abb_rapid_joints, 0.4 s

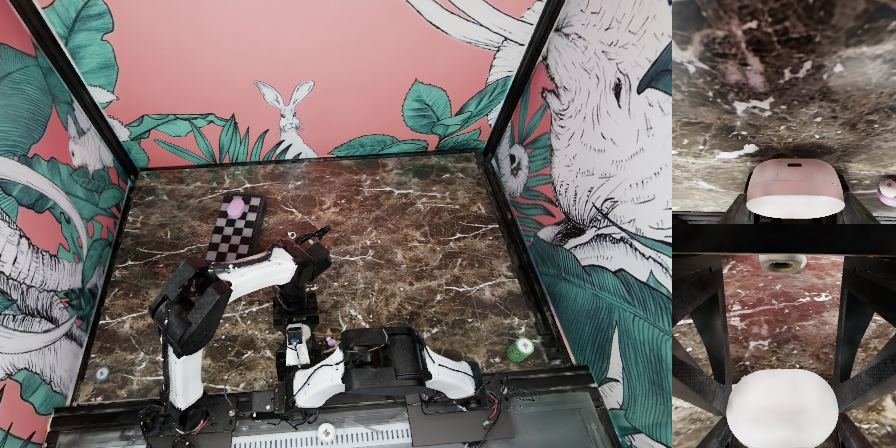R joints 89 128 69 -29 66 87, 152 64 12, 91 2 -41, 2 -100 0, 58. L joints -46 111 73 -64 12 -49, 172 64 35, -31 0 -95, 4 -100 -2, 59. Camera -166 -9 986, 56 -4 -83, -7 -100 -1
T_ROB_R: MoveAbsJ [89.4,128.0,69.2,-28.6,65.7,87.2], vmax, fine, tool0;
T_ROB_R: g_MoveTo 57.9;
T_ROB_L: MoveAbsJ [-45.7,111.0,72.5,-63.6,12.4,-48.8], vmax, fine, tool0;
T_ROB_L: g_MoveTo 58.6;

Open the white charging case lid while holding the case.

T_ROB_R: MoveAbsJ [89.2,128.5,68.7,-27.6,65.4,86.7], vmax, fine, tool0;
T_ROB_R: g_MoveTo 51.0;
T_ROB_L: MoveAbsJ [-43.6,114.0,77.8,-68.9,15.2,-45.7], vmax, fine, tool0;
T_ROB_L: g_MoveTo 56.2;
